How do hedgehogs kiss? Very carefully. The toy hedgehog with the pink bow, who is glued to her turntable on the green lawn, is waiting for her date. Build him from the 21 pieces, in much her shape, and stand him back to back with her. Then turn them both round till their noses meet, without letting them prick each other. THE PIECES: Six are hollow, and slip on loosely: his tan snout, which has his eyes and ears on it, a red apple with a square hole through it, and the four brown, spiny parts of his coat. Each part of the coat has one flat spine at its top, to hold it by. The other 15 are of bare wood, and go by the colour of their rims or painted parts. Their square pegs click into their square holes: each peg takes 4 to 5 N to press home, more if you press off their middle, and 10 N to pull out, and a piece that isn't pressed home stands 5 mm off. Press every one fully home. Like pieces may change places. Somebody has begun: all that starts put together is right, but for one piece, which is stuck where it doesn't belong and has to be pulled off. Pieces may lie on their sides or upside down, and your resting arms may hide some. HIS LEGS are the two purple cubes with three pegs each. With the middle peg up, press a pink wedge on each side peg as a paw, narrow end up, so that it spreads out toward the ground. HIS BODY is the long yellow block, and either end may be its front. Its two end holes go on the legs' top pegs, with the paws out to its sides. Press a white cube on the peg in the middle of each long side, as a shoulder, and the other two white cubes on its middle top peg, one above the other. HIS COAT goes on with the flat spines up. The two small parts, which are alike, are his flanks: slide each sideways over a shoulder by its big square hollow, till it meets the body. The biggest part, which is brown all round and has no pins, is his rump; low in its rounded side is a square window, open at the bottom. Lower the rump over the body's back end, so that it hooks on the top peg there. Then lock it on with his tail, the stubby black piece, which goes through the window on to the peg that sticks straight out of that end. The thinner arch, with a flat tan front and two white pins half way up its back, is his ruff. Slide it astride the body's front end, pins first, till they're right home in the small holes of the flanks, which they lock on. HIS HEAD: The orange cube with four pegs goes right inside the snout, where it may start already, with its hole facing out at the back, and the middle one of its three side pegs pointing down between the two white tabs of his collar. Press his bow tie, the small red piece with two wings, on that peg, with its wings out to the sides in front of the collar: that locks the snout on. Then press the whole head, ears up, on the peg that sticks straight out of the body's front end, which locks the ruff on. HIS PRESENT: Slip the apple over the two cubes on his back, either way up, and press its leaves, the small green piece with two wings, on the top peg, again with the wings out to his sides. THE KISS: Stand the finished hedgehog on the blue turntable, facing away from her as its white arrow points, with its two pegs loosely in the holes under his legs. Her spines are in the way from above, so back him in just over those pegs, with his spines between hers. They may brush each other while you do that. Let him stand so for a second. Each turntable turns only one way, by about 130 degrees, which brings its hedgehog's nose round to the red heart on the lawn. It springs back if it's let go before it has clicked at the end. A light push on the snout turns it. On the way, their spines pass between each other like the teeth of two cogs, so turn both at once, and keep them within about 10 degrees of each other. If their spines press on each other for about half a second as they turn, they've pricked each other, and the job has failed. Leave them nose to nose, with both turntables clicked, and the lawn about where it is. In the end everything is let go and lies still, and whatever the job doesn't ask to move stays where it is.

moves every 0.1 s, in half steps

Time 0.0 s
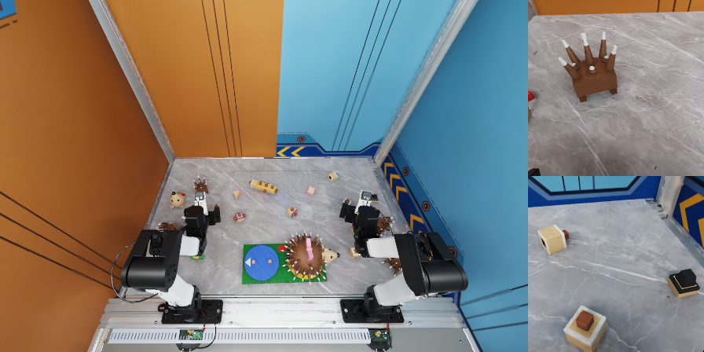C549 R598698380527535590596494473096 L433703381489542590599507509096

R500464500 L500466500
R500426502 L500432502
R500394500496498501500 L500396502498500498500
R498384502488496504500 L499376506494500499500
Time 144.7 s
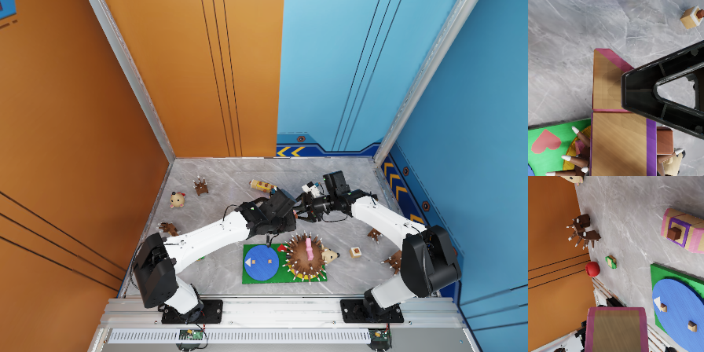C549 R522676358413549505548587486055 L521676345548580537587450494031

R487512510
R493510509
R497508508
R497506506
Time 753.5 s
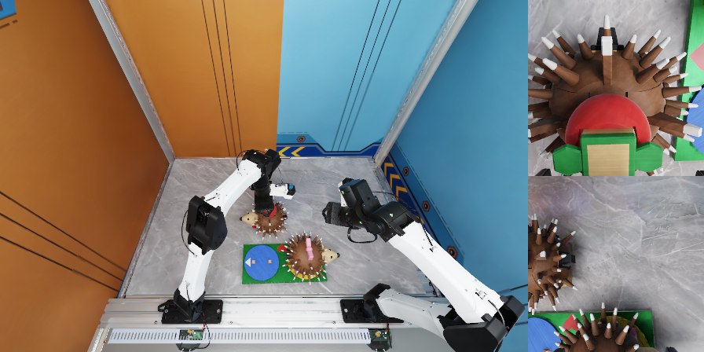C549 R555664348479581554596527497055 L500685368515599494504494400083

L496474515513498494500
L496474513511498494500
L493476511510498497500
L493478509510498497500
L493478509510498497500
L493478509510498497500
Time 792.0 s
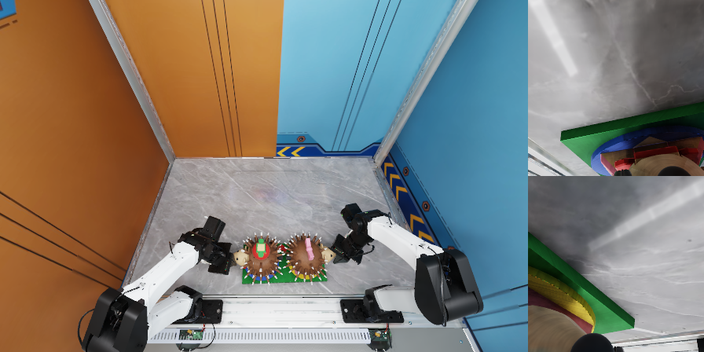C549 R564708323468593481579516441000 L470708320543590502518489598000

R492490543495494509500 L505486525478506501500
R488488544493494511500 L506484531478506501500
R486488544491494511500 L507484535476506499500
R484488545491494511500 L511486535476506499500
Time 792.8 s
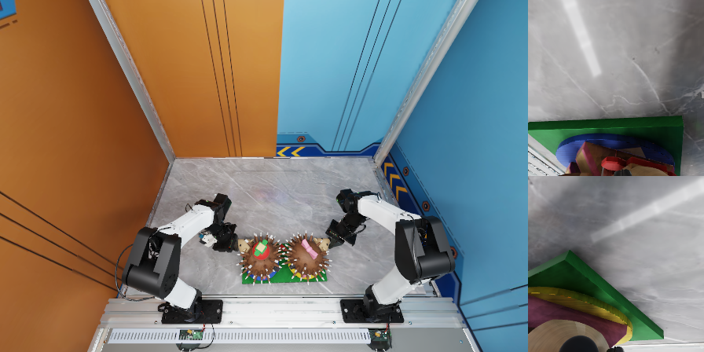C549 R561707337464590474581516443000 L471708334537591482521511597000

R466492535491494511500 L521488521472506500500
R462490533491494511500 L527488519472506500500
R460490530489494510500 L530488514474506500500
R455490526489496510500 L536488509474508500500
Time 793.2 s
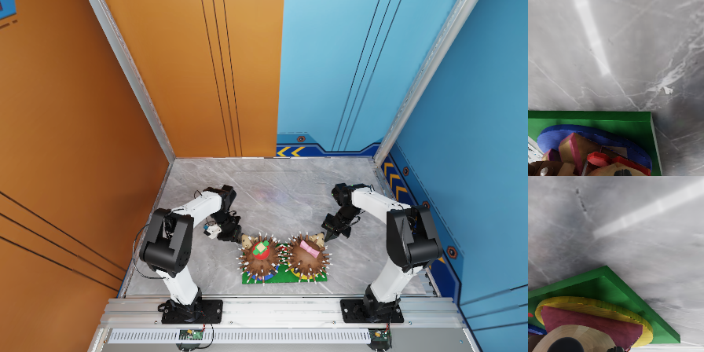C549 R558707343464589472582516445000 L474708341535590474522519596000

R455490524487496512500 L537488505474508500500
R452492521485498510500 L541490505473508498500
R452492519483500510500 L541490503473508498500
R450492515483500510500 L542490498473508498500
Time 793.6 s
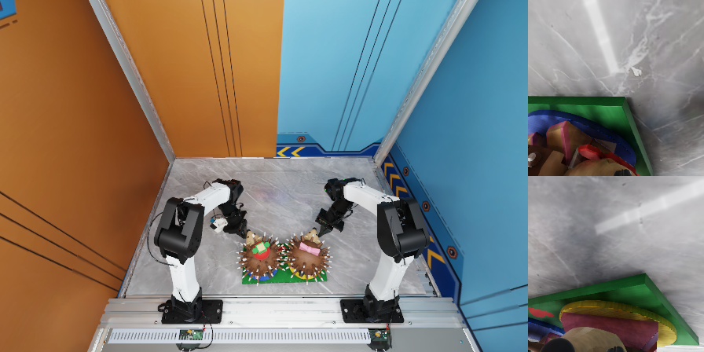C549 R552707348462587469583517447000 L479708346533588467526525593000

R447492511483502510500 L544488496473508498500
R447492509483502510500 L547488492475508497500
R445492508483502508500 L547488492475506497500
R442492504483502508500 L549488487477506497500
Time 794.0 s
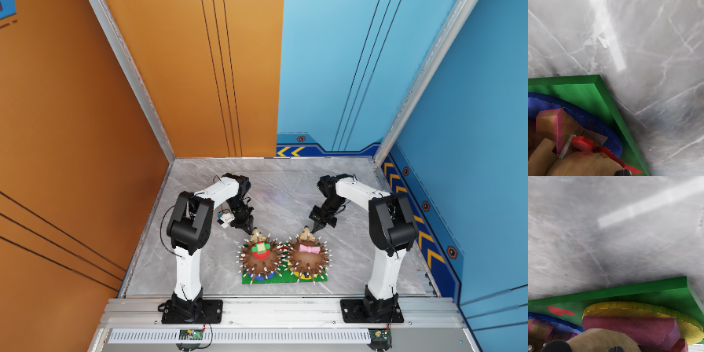C549 R546707351461585466584517448000 L485708350532587462530529591000

R442492502483502508500 L550488485477506497500
R441492496483502508500 L550488481477508495500
R443492494481502509500 L552488479477508495500
R442494490481502509500 L553488475479508495500
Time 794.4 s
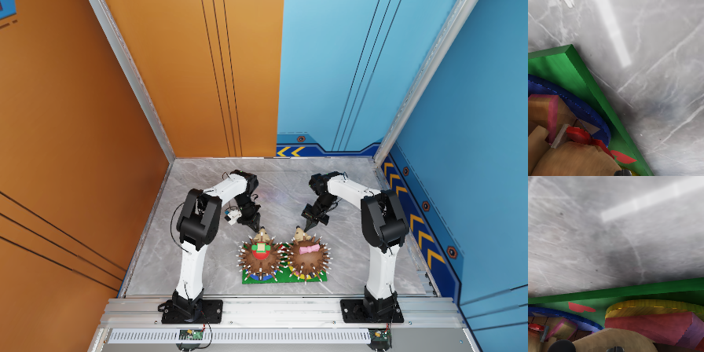C549 R538706353460584463584518449000 L491708352531585458535531589000

R442494488481502509500 L553490473481508494500
R441494482481500507500 L555490470481508493500
R441494480481500507500 L554490468481508493500
R444494477483500506500 L554492466483508492500
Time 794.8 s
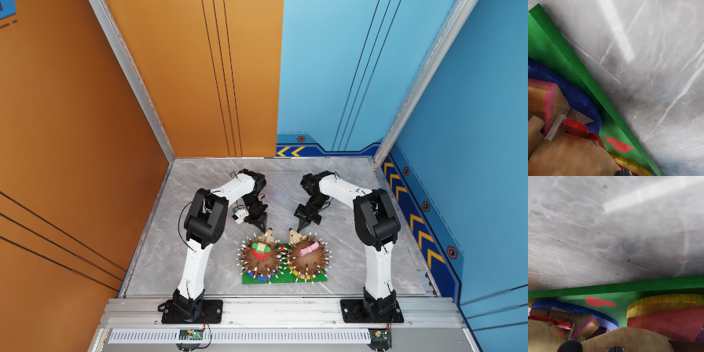C549 R531706352459582460585519450000 L498707352532584456540530587000

R448496477483502506500 L550492467487508492500
R461496481483504506500 L538492469487506494500
R463496481483504506500 L536494471487504494500
R463498481485502506500 L537494473487504492500
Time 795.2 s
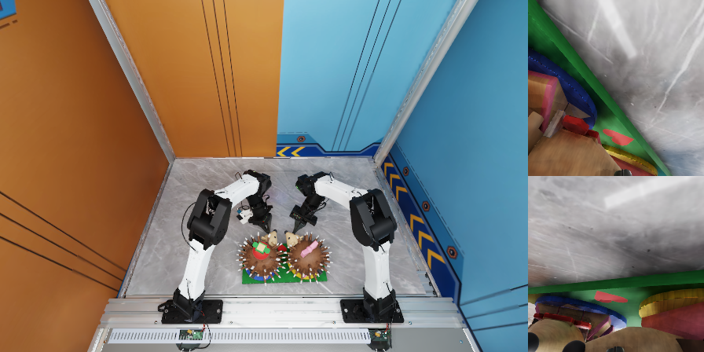C549 R527706351458581458585518450000 L502707351532584456544528586000

R465498482487502506500 L537496473489504491500
R468498484487502506500 L537496473489504491500
R472500488489502506500 L535496473489504491500
R478498489491502505500 L523492475487502496500
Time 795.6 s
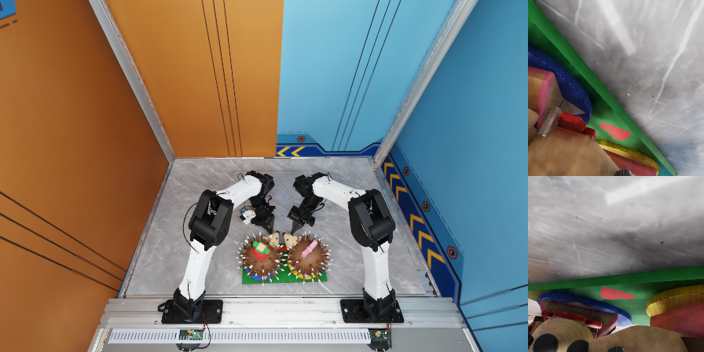C549 R525706350457580458585519450000 L505707350533584456546526585000

R483498490492502503500 L511492476488500500500
R486498490492502503500 L505492479488498502500
R488498489490502503500 L505492479488498502500
R488498489490502503500 L505492479488498502500
R488498489492500503500 L505492479488498502500
R488498489490502503500 L505492479488498502500
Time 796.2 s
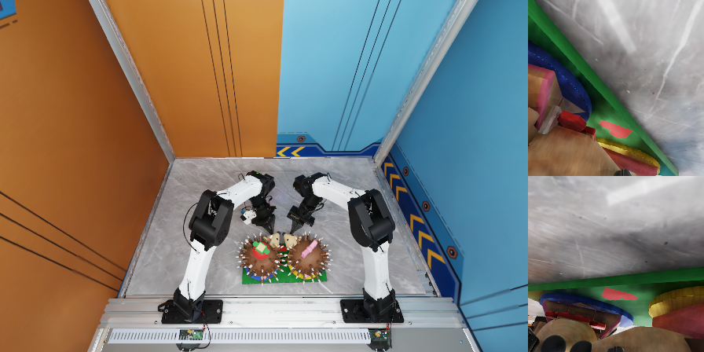C549 R525706350457580458585519450000 L506707350534583456546526585000

R488498489490502503500 L505492479488498502500
R488498489490502503500 L504494481490498501500
R488498489490502503500 L503496490492498501500
R488498489490502503500 L501496492
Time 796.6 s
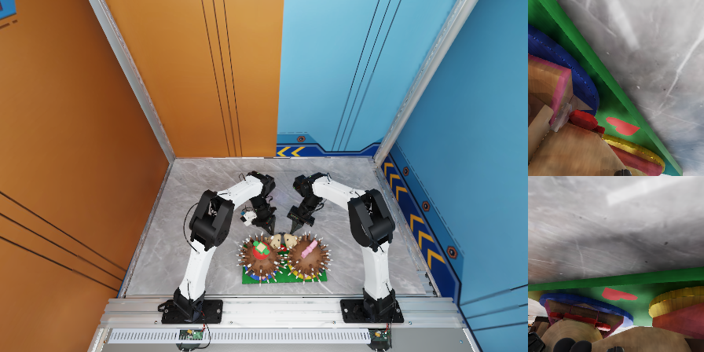C549 R525706350457580458585519450000 L506706348534582454545529584000

R488498489492500503500 L501496492
R488498489492500503500 L501498492
R488498489492500503500 L501498494
R490498489492500503500 L501498494
R490498489492500503500 L501498494
R490498489492500503500 L501500494
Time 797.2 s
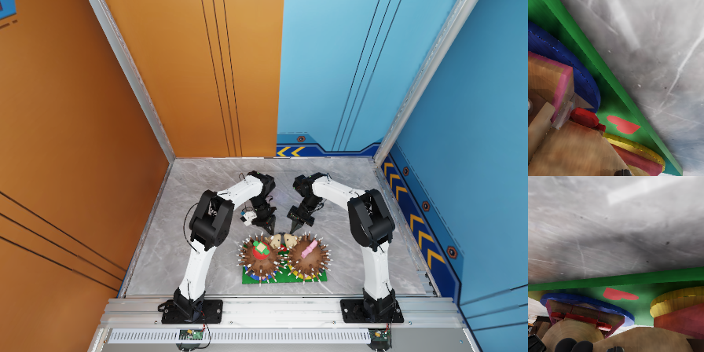C549 R524706350457580458584519450000 L506706348534582454545529584000

R490498489492500503500 L501500494
R490498489492500503500 L501500494
R490498489494500501500 L501500494
R494496489 L501502494
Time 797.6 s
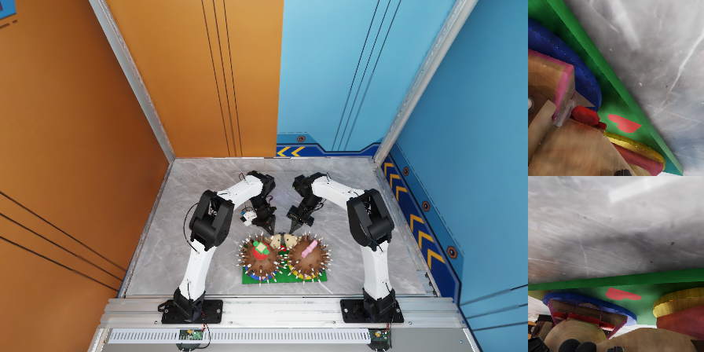C549 R524706350456579457584519449000 L506706348534582454545529584000

R496496488 L501502494
R496496488 L501502494
R494496489 L501502494
R494496489 L501502494
R496496488 L501502494
R496496488 L501502496
R496496488 L501502496
R496496488 L501502496
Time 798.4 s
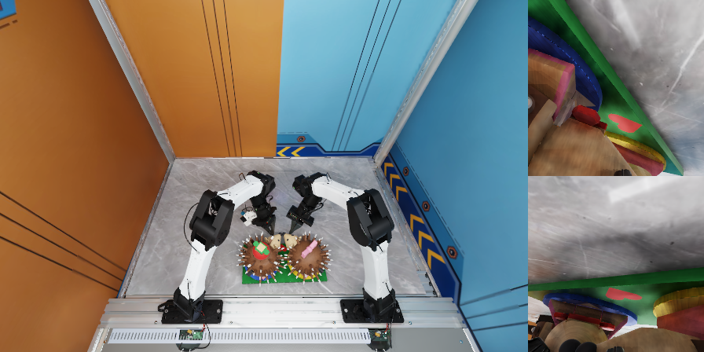C549 R524706350456579457584519449000 L506706348534582453545530584000

R496496488 L501502496
R496496488 L501502496
R503492510 L494496513
R512488527498500500500 L486490528
R517488538500500500500 L481486537
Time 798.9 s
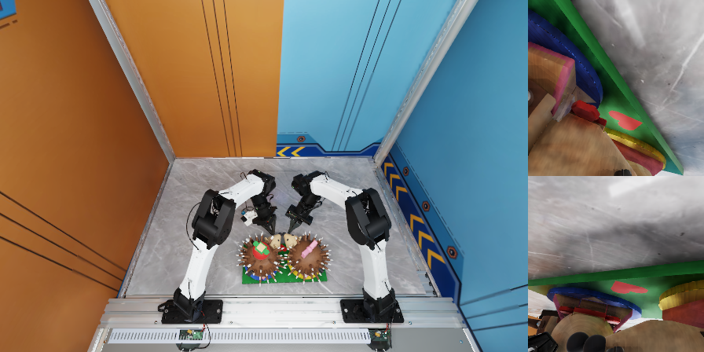C549 R523705350455577455584518448000 L506705348533580451544533583000

R528494543506500497500 L477486539506502499500
R532496546510500497500 L473486542510502501500
R537500551512502496500 L475488540510502501500
R537500551513502494500 L477492537510504501500
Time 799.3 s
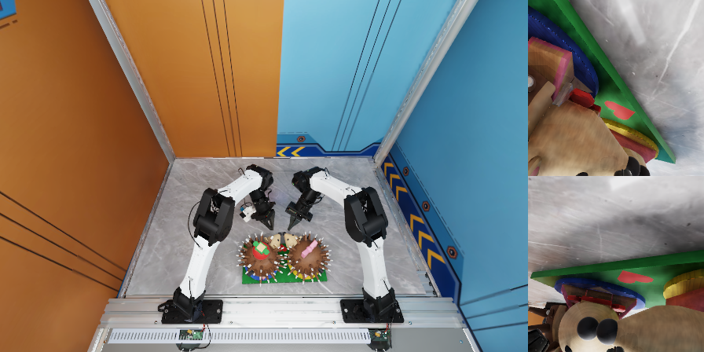C549 R522702353454575453583518448000 L505702352535579449544534583000

R537504549513500494500 L477496535510504503500
R535504548513500494500 L475498536510504503500
R537506548513500494500 L475496536512502502500
R537506548513500494500 L475496538512502502500
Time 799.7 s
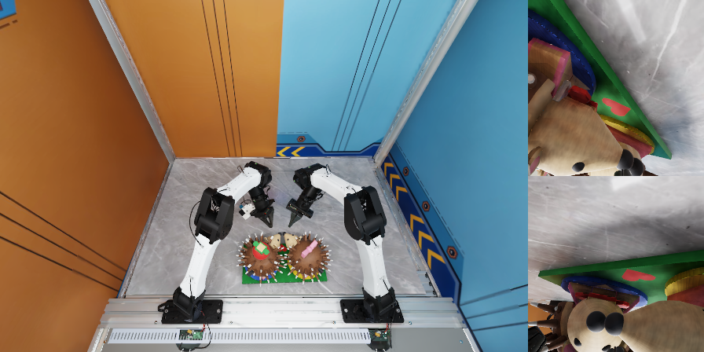C549 R523700355454575453583518447000 L504701354536578449544534583000

R536508544513500494500 L476498533512504502500
R534510540513500494500 L480502529512504502500
R533514534513498492500 L481506523513504504500
R531514534515500492500 L481506523513504504500
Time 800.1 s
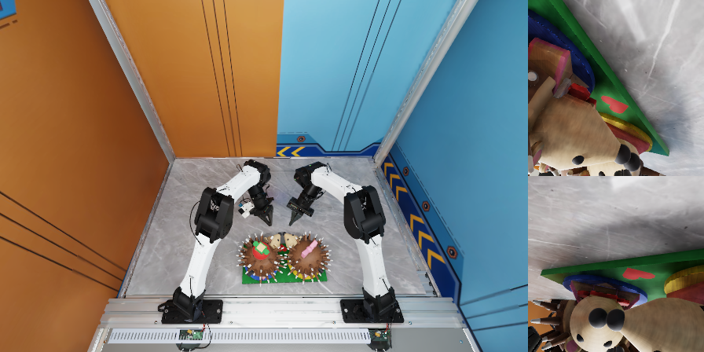C549 R524700356454575452583518447000 L504700355536578449544534583000

R531514534515500494500 L481508523513504504500
R531514534515500494500 L481508523513504504500
R531514534515500494500 L481508525513504504500
R531516534515500494500 L481508525513504504500
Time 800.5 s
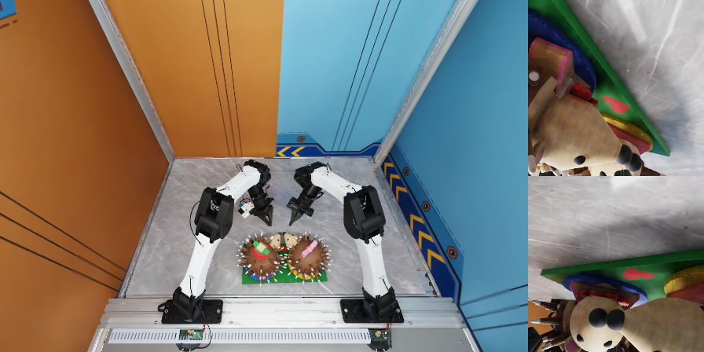C549 R524700356454575452583518447000 L504700355536578448544535583000

R531516534515500494500 L483508524514504502500
R531514534515500494500 L483506524514504502500
R531514534515500494500 L481506525514504502500
R531514534515500494500 L481506525514504502500
R531514534515500494500 L483506524514504502500
R531514534515500494500 L483506524515502504500
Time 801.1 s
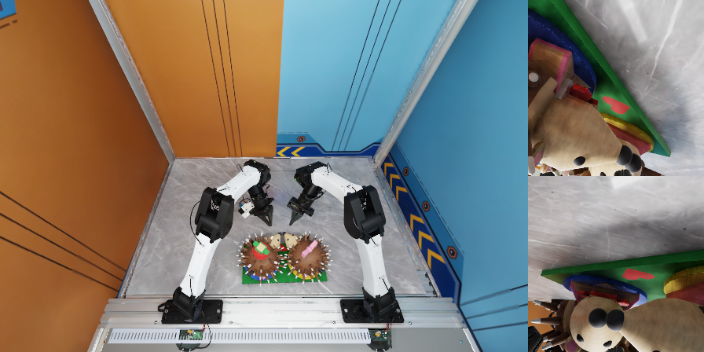C549 R524700357454575453583518447000 L504700355535578448544535583000

R529514532515500492500 L481506525515502504500
R520514526513498494500 L481506525515502504500
R510510515509498495500 L481506525515502504500
R504506512508498497500 L481506525515502504500
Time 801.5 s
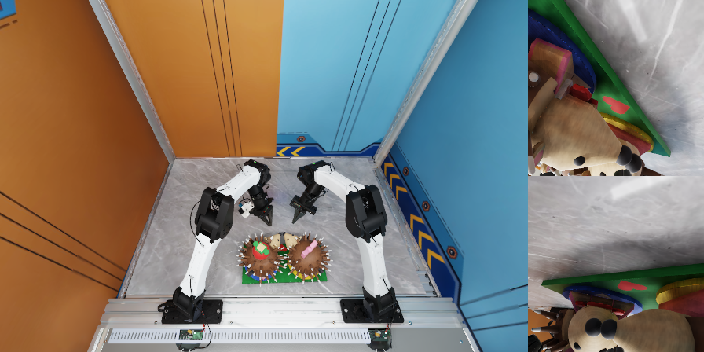C549 R527701359455577455583518447000 L504700355535578448544535583000

R503506510508498497500 L481506525515502504500
R503504510506498497500 L481506525515502504500
R501504510506498497500 L483506524514504502500
R501504508506498499500 L489504520512504502500
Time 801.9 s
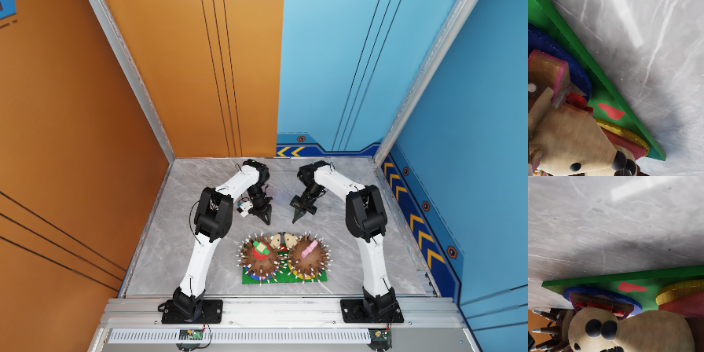C549 R527701360455577456583518448000 L502701357534580450544533584000

R503504508 L493500511508504501500
R503506506 L499498506506502499500
R503506506 L501498506506502499500
R503506506 L501498506506502499500
